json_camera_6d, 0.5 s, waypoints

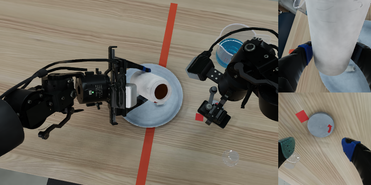R 182 27 640, -1 38 92, 60 -74 31, 71. L 14 -20 627, 88 -10 46, -1 97 24, 50. Camera 656, 0 -39 -92
{"right": {"position": [0.182, 0.027, 0.640], "rotation": [-0.797, -0.559, 0.227, 0.603, -0.735, 0.309], "gripper": 0.071}, "left": {"position": [0.014, -0.020, 0.627], "rotation": [0.467, 0.219, -0.857, -0.011, 0.970, 0.242], "gripper": 0.050}}

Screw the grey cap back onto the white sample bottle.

{"right": {"position": [0.182, 0.025, 0.643], "rotation": [-0.803, -0.551, 0.228, 0.596, -0.742, 0.306], "gripper": 0.072}, "left": {"position": [0.019, -0.019, 0.627], "rotation": [0.464, 0.217, -0.859, -0.007, 0.970, 0.242], "gripper": 0.025}}
